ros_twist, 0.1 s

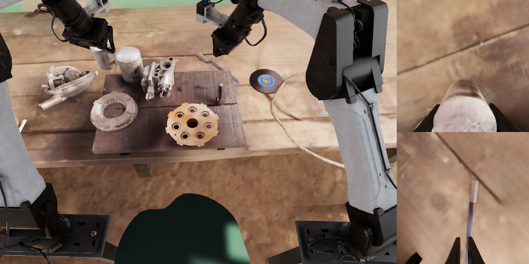R 496 -35 78, 22 36 -90, 80 -60 -5, 11. L 474 290 102, 31 -14 -94, -26 -96 6, 57. Camera -85 6 559, 53 1 -85, 3 -100 0

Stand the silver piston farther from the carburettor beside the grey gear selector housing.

right_twist: {linear: {x: 0.000, y: -0.017, z: -0.107}, angular: {x: 0.04, y: -0.11, z: -0.07}}
right_gripper: {position: 0.032}
left_twist: {linear: {x: 0.013, y: 0.011, z: -0.068}, angular: {x: 0.09, y: -0.09, z: 0.17}}
left_gripper: {position: 0.042}
